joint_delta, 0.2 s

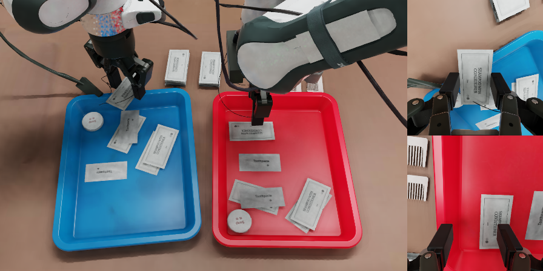R joints 51 29 -8 -112 5 140 128, 453 -107 50, 0 -2 -100, -100 -3 0, 55. L joints -9 30 -29 -112 21 138 -22, 496 158 64, 1 0 -100, -47 -88 -1, 45. Camera -3 -5 702, 51 1 -86, 0 -100 -1

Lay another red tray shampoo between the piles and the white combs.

R501503503500510509511501 L450611551690486426382489
